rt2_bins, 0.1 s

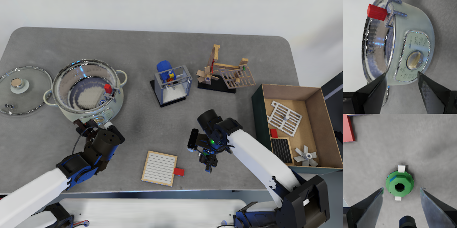R 232 -189 56, 0 0 -100, 95 -33 0, 49. L 299 208 145, 82 25 -52, -38 -46 -81, 43. Camera 15 -4 852, 42 -6 -90, -1 -100 6

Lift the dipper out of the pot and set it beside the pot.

0 128 128 128 128 128 128 109 136 128 136 102 134 133 127
